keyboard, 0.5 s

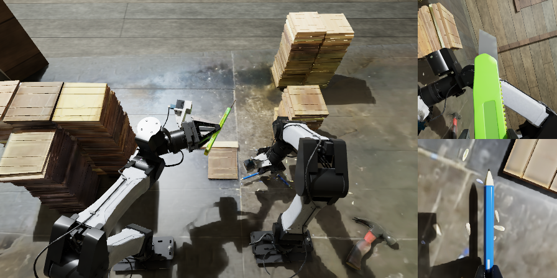R 190 840 376, -32 94 -14, -35 3 94, 7. L 13 562 382, 95 -2 30, 7 -96 -26, 33. Camera 875, -1 85 53, 100 1 0

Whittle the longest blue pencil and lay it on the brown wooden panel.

R> x7 L> x33
